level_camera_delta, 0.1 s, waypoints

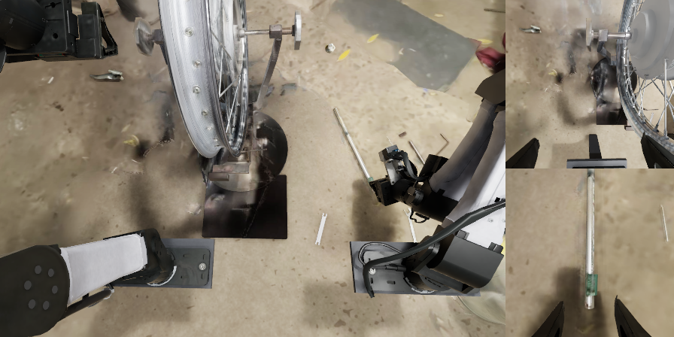R 318 787 253, -18 83 53, 95 1 31, 46. L -260 288 292, 2 89 45, 100 -2 -2, 92. Camera 857, -6 93 36, 100 6 0

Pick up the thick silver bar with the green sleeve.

R500502502500500500499
